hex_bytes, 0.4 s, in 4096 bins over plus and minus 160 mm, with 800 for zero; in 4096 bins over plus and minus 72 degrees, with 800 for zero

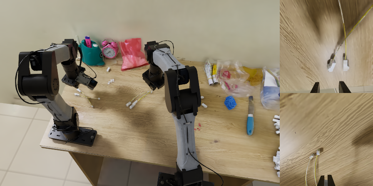R 66 812 623, -2 100 5, 70 5 -71, 6. L -296 814 646, -3 99 12, -40 10 -91, 28. Camera 874, 0 81 59, 100 0 0

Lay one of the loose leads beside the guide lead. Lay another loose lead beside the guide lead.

804809802800800800FD37FC804801800800800B33
